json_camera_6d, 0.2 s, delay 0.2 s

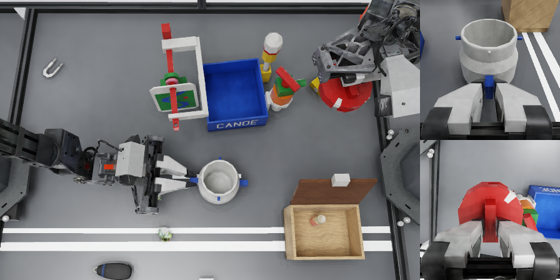R 234 -98 639, 2 29 96, -98 20 -5, 12. L -39 81 777, 94 14 31, -4 95 -29, 10. Camera 821, -1 -29 -96
{"right": {"position": [0.234, -0.098, 0.639], "rotation": [0.208, 0.934, -0.291, -0.978, 0.203, -0.047], "gripper": 0.012}, "left": {"position": [-0.039, 0.081, 0.777], "rotation": [0.339, -0.264, -0.903, -0.043, 0.955, -0.295], "gripper": 0.010}}

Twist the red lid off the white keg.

{"right": {"position": [0.234, -0.098, 0.639], "rotation": [0.209, 0.934, -0.290, -0.978, 0.204, -0.048], "gripper": 0.000}, "left": {"position": [-0.040, 0.081, 0.778], "rotation": [0.344, -0.263, -0.901, -0.043, 0.955, -0.295], "gripper": 0.032}}
